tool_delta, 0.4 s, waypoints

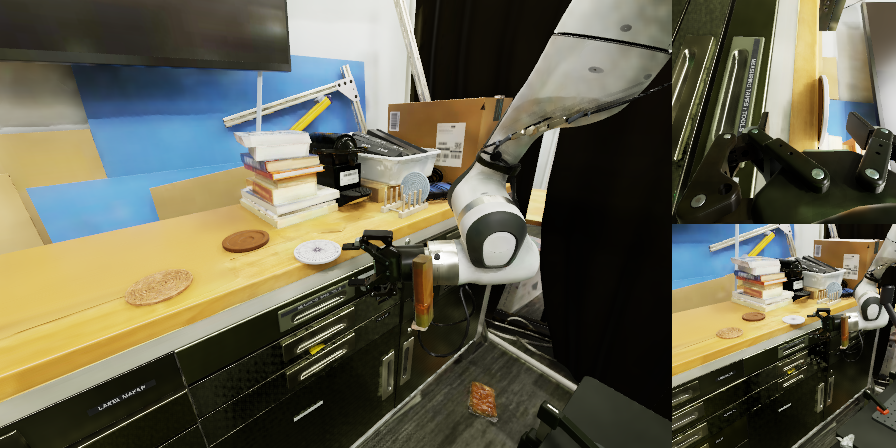R 9 301 494, -97 11 20, -11 -99 2, 85. Camera 626, -2 38 92, 100 4 0

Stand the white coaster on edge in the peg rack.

R497525528488502501470
